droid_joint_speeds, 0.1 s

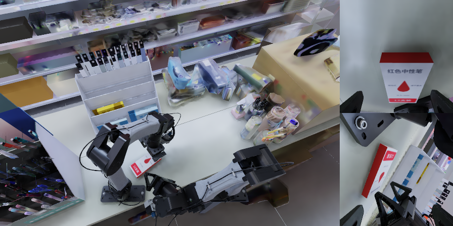R joints 108 77 27 6 55 -75, 45 84 105, 65 64 -40, -1 54 84, 92. L joints -38 95 60 -70 -5 14, 177 110 53, -16 24 -96, -80 -60 -1, 91. Camera -154 2 886, 56 1 -83, -1 -100 -2

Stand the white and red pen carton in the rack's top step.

[0.00, 0.00, 0.00, 0.00, 0.00, 0.00, 0.00, 0.03, -0.01, -0.01, 0.01, 0.02, 0.03, 0.00]
